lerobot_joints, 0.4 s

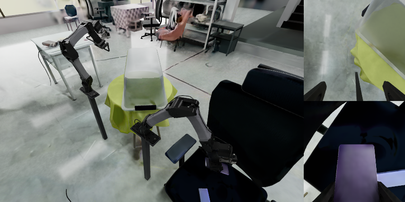R joints -74 130 75 -8 -6 -14, 153 -812 -68, 23 -39 -89, -86 -50 -1, 64. L joints 11 76 98 -84 7 10, 276 388 308, 49 -2 -87, -1 -100 1, 92. Camera -433 -795 820, 57 50 -65, 66 -75 0
{"right_j1.pos": -74.1, "right_j2.pos": 130.3, "right_j3.pos": 75.2, "right_j4.pos": -8.4, "right_j5.pos": -6.3, "right_j6.pos": -13.6, "right_grip.pos": 69, "left_j1.pos": 11.4, "left_j2.pos": 75.7, "left_j3.pos": 98.4, "left_j4.pos": -83.6, "left_j5.pos": 7.2, "left_j6.pos": 10.1, "left_grip.pos": 100}

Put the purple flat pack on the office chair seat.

{"right_j1.pos": -76.1, "right_j2.pos": 140.2, "right_j3.pos": 83.0, "right_j4.pos": 3.4, "right_j5.pos": -3.2, "right_j6.pos": -8.5, "right_grip.pos": 43, "left_j1.pos": 11.4, "left_j2.pos": 75.7, "left_j3.pos": 98.4, "left_j4.pos": -83.6, "left_j5.pos": 7.2, "left_j6.pos": 10.1, "left_grip.pos": 100}
